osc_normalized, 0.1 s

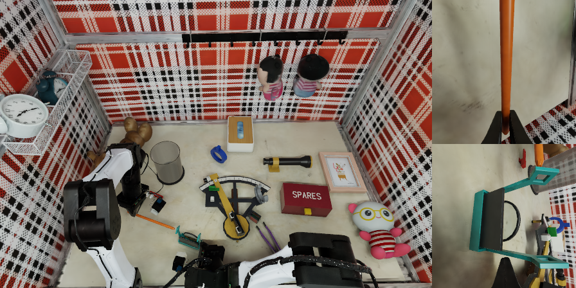R 151 99 55, 79 33 -52, 59 -19 79, 0. L 252 336 95, -33 12 -94, -87 34 35, 7. Camera -124 52 898, 64 0 -77, -1 -100 -1

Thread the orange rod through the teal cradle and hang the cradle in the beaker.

[0.000, 0.000, 0.000, 0.000, 0.000, 0.000, 1.00, -0.006, -0.018, 0.001, 0.004, 0.002, 0.002, 1.00]
